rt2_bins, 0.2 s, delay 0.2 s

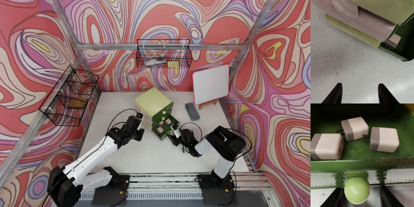R 301 -73 13, 67 53 -52, 62 -79 -1, 51. L 251 154 161, 56 -20 -80, -37 -93 -3, 50. Camera -129 53 883, 64 0 -77, -1 -100 0

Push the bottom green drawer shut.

0 138 137 127 129 127 129 122 128 132 129 127 129 128 120
